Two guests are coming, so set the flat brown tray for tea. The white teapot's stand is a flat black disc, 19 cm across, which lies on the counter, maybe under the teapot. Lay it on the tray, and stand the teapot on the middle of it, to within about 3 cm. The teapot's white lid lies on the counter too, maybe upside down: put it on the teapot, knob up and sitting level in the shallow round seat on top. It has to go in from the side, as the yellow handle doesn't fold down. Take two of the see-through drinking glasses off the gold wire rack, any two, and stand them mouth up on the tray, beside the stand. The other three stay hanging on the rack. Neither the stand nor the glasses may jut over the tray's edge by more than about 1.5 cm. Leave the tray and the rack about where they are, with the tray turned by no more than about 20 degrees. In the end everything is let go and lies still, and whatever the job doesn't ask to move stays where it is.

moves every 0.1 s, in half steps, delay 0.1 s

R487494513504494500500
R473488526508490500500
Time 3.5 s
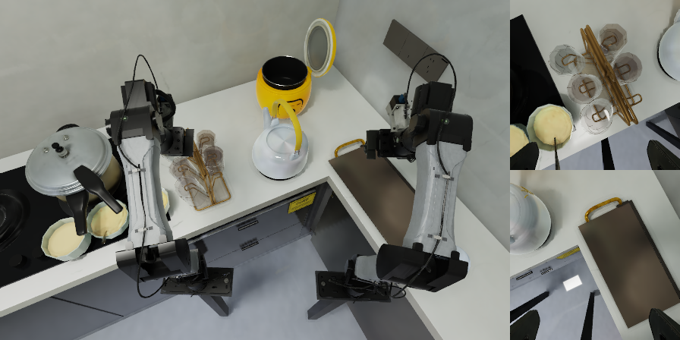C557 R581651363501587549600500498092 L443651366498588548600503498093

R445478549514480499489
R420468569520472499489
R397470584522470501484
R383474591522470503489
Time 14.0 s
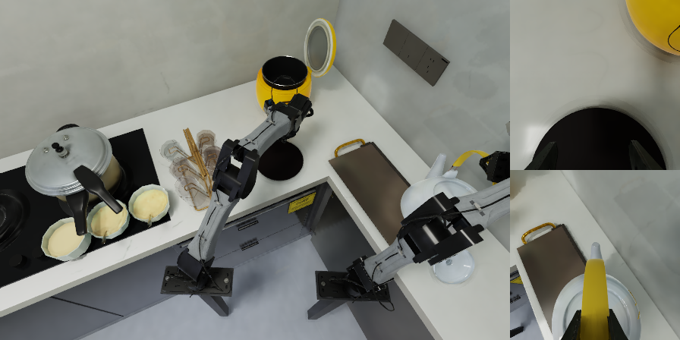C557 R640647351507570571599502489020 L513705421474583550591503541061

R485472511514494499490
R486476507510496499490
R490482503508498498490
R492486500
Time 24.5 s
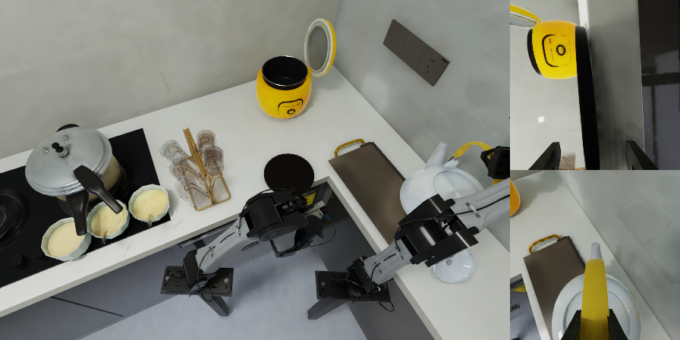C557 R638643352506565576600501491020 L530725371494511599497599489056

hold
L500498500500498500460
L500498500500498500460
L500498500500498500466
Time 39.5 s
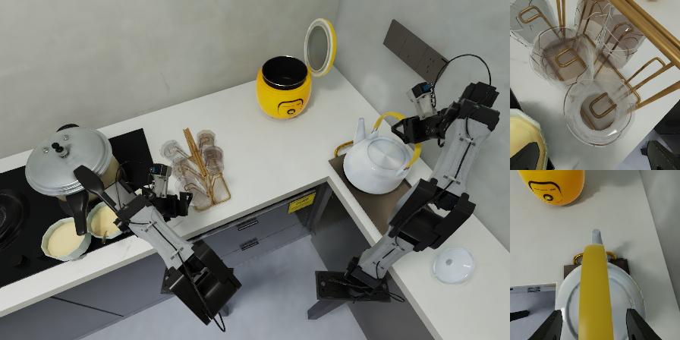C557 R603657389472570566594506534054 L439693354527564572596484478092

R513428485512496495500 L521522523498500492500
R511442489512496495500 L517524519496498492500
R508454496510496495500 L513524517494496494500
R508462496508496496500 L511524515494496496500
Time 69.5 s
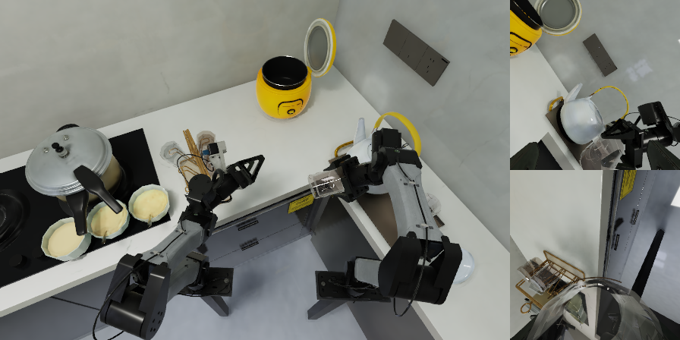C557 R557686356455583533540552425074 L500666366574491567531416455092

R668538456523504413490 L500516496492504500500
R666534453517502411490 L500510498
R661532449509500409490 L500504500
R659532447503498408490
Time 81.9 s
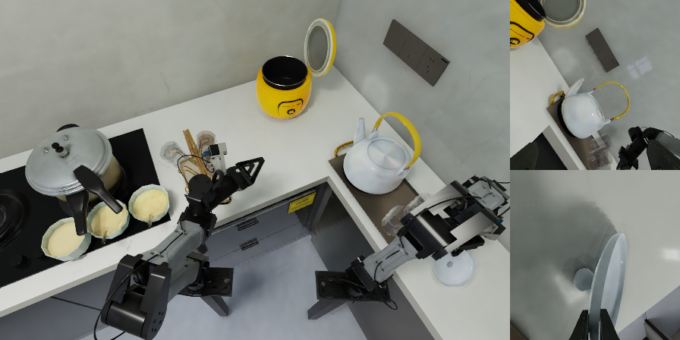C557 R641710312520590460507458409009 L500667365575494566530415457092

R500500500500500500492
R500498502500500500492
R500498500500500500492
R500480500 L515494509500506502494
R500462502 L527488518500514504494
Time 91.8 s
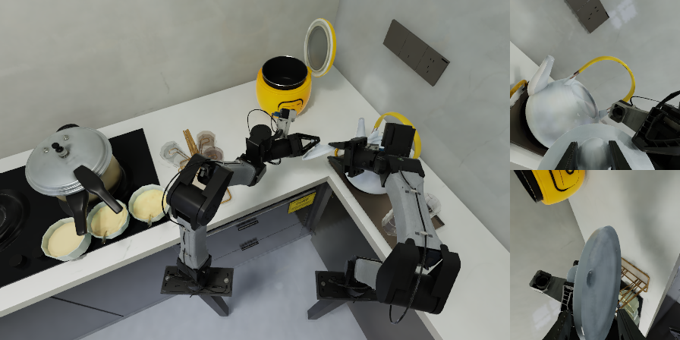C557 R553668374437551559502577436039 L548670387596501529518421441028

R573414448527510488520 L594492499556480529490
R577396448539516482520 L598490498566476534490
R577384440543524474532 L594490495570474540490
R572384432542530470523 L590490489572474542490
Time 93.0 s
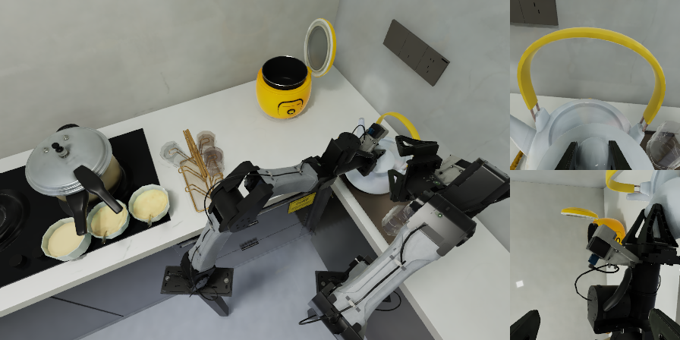C557 R576631345488535593511593466091 L594672381586519548549497413028

R498496496 L550512535508494504490
R498496496 L542506526506496502490
R498498496 L525500515
R498498498 L512498505
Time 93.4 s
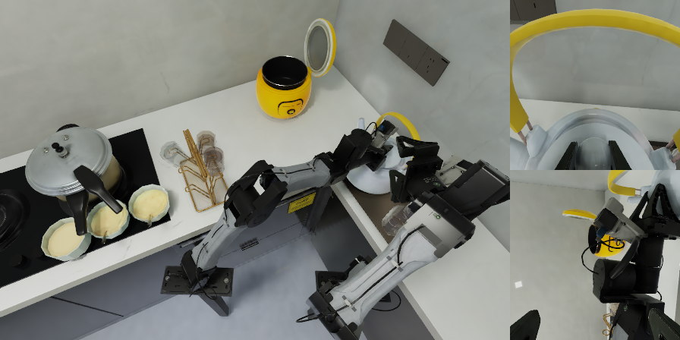C557 R576631345489535593512594467091 L601674386585519549550498414028

R498498498 L506498500
L504498498
L504500498
L504502498
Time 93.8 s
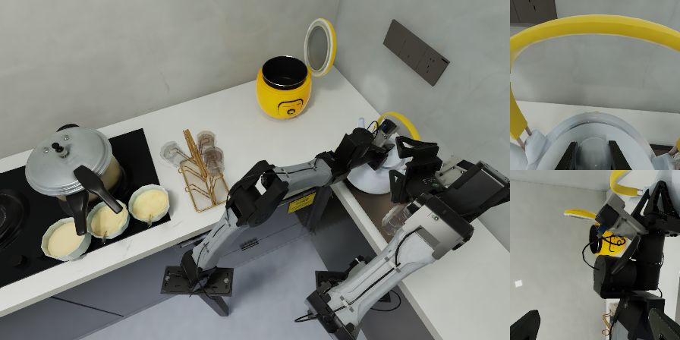C557 R576631344489534593513594468091 L601674387585519549550499414028

L504500498
L504502498
hold
hold
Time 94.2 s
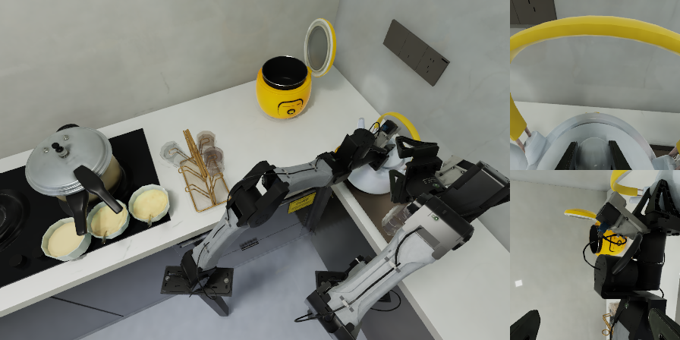C557 R576631344489534593513594468091 L602674386584519550551500414028

hold
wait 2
L508502504
L517506509502500502490
L521512511
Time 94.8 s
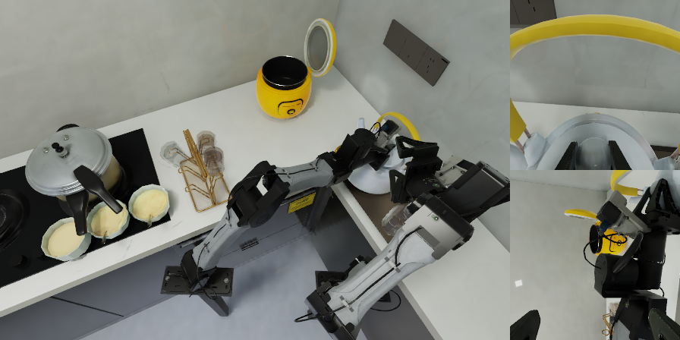C557 R576631344489534594513594468091 L603674387584519550551501414028

L523516511
L514520507502500502490
L508520504
L502514500
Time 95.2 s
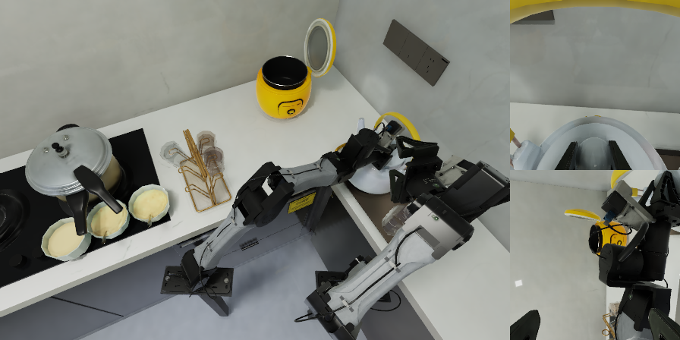C557 R576631344489534594513594468091 L606678389584520550551502414028

L502510500
L500510500
L500516498
L500524498
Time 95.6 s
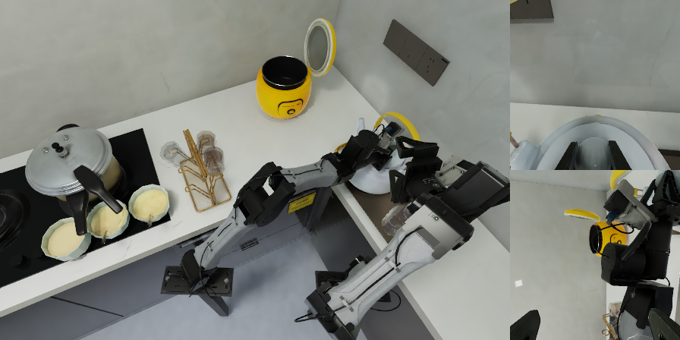C557 R576631344489534593513594468091 L606678389584518551551502414028

L498532498
L498532498
L496532496
L496530496
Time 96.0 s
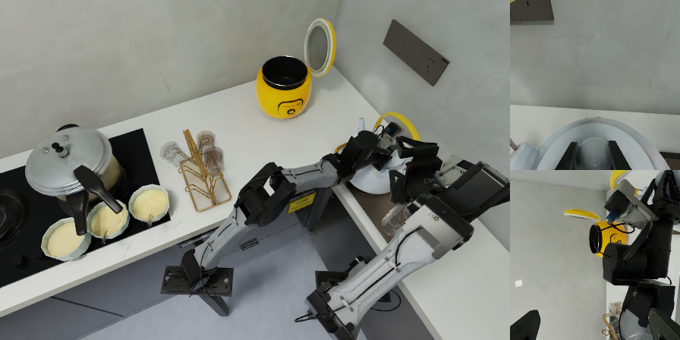C557 R576631344489534593513594468091 L606678389584517551551503414028

L496530496
L496530496
L496530496
L496526496
L498516498
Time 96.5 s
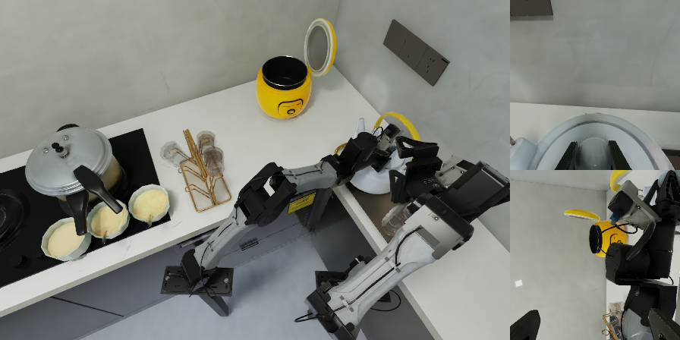C557 R576631344489534593513594468091 L606680389584518551551503414028

L498510498
L498510498
L498510498
L498510498
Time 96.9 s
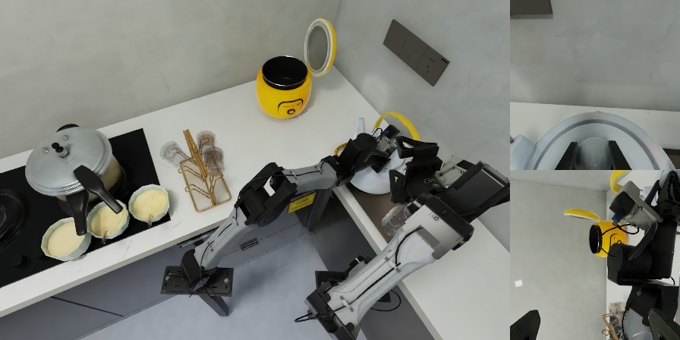C557 R576631344489534593513594468091 L606680389584518551551503414028

L498508498
L498508498
L498508500
L500508500
L500508500498502502523
L498506500498500502523
L500504500500500502519
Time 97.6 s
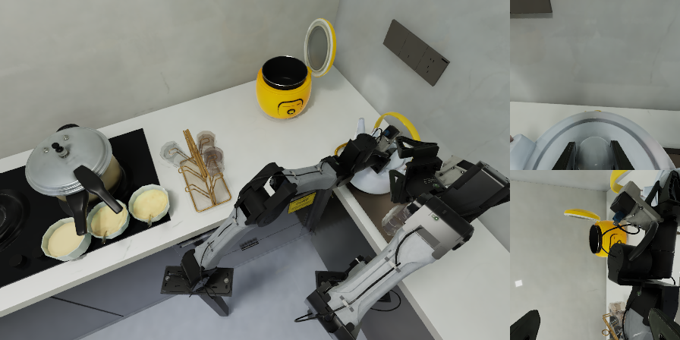C557 R576631344489534593513594468091 L605683388584521550551503414049

L502484502
L502482502
L502484502
L504484502
L490478495
L477474487
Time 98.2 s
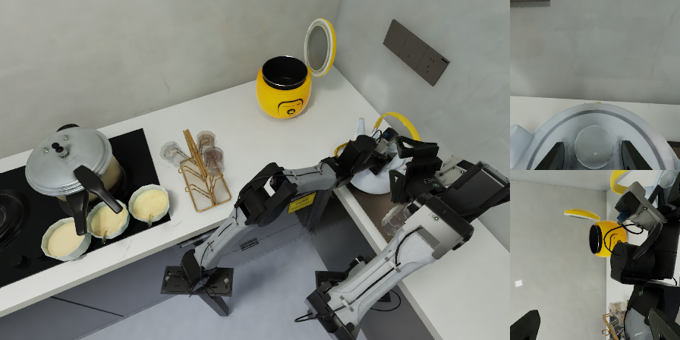C557 R576631344489534593513594468091 L605683388584521551551503414050

L452470471500500498509
L432458460500500498509
L446454469
L446440469504500494517
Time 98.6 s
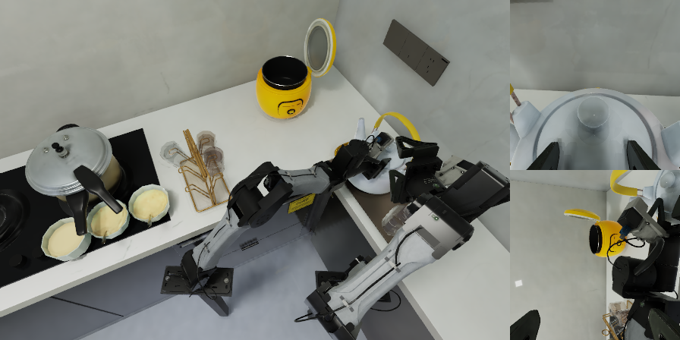C557 R576631344489534593513594468091 L598684384583522550551503414058

L440438467504500494517
L436440466504500494508
L457442476504500492500
L463448482504500492511
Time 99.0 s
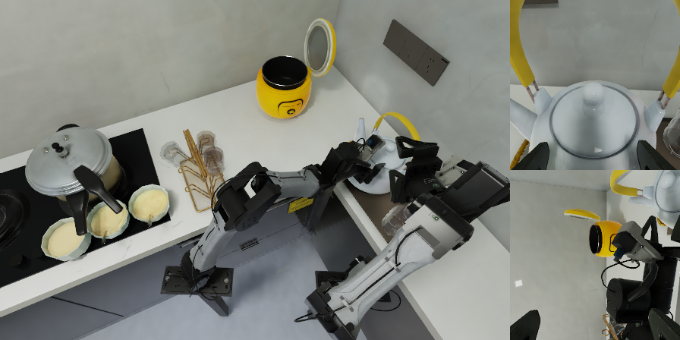C557 R576631344489534593513594468091 L590679379584521550551503414075

L463460482502500494511
L461464482502500496505
L465458484502500494500
L469454488504500494500
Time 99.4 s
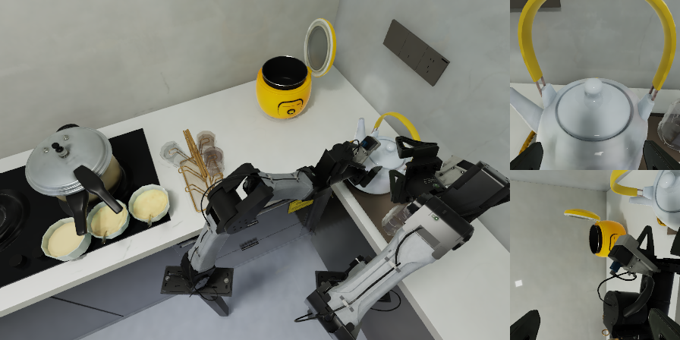C557 R576631344489534593513594468091 L585678376584522550551503414086

L473458489504500494506
L473462489504500494506
L473466489502500494500
L473466489502500494500
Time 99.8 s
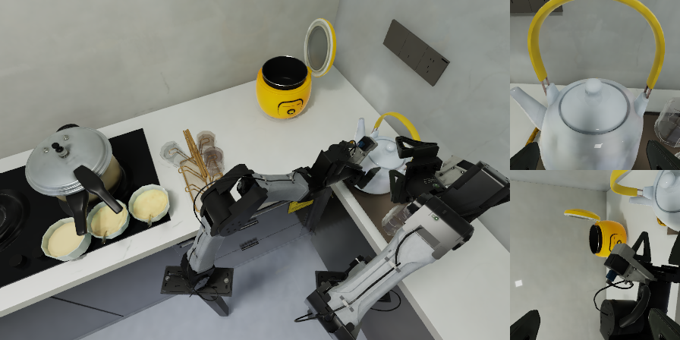C557 R576631344489534593513594468091 L583677374584522550551503414091

L477464491504500494500
L482464495504500494500
L486468497502500494500
L488470499
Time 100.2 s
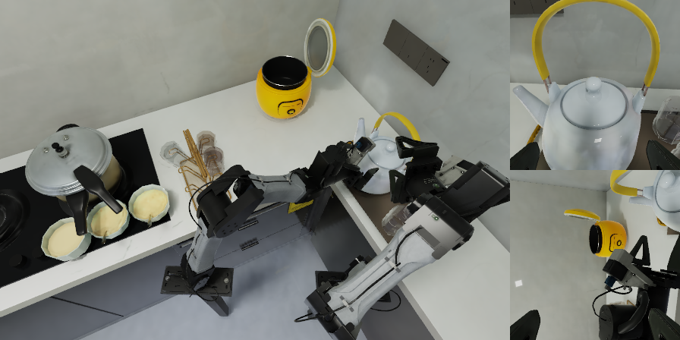C557 R576631344489534593513594468091 L581676374584521550551503414091

L488470499
L488470499
L490474499
L494486498
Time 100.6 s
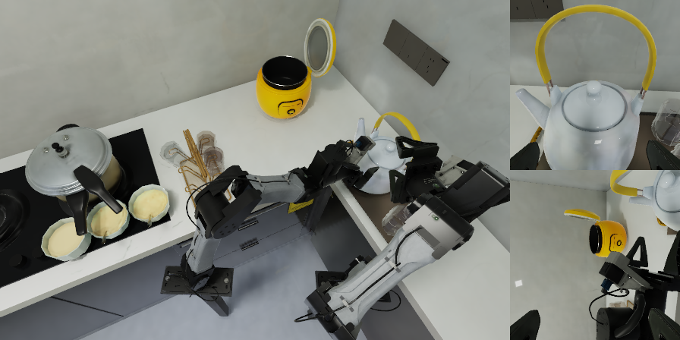C557 R576631344489534593513594468091 L580672373584519551551503414091

hold
L500506500
hold
hold
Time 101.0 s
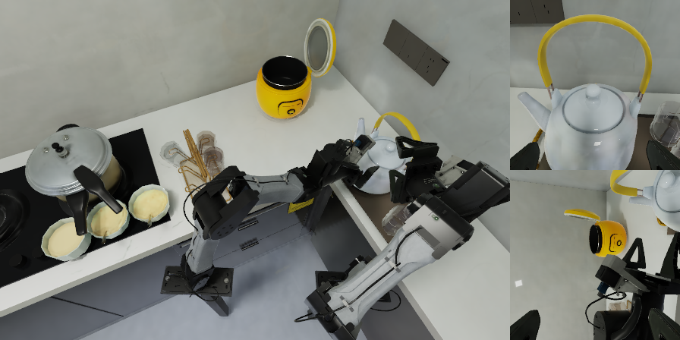C557 R576631344489534593513594468091 L580672373584519550551503414091

hold
hold
hold
hold
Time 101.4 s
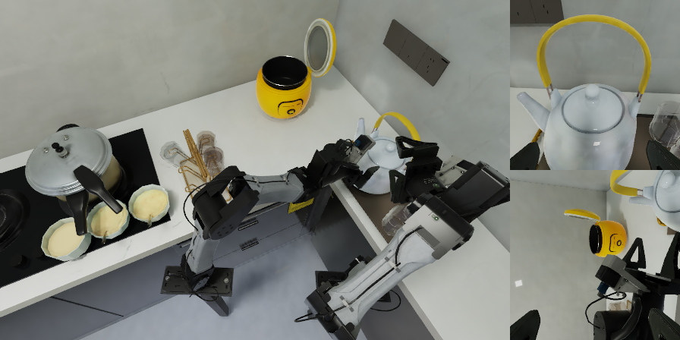C557 R576631344489534593513594468091 L580672373585519550550503414091

hold
hold
hold
hold
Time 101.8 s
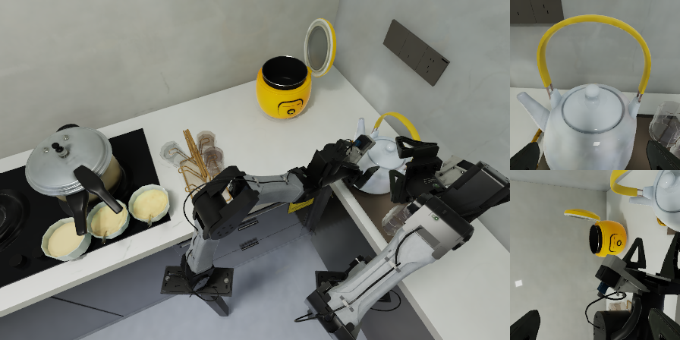C557 R576631344489534593513594468091 L580672373585519550550502414091

hold
hold
hold
hold
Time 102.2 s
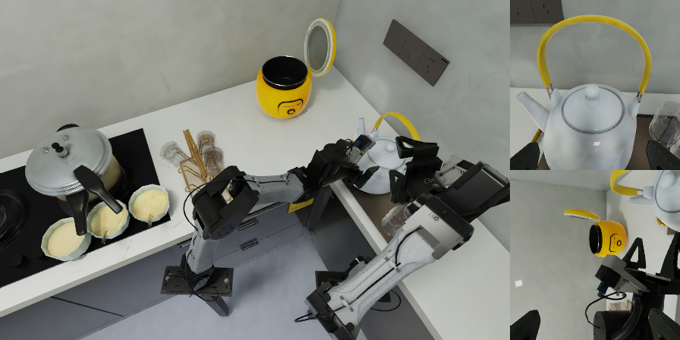C557 R576631344489534593513594468091 L580672373585519550550502414091

done
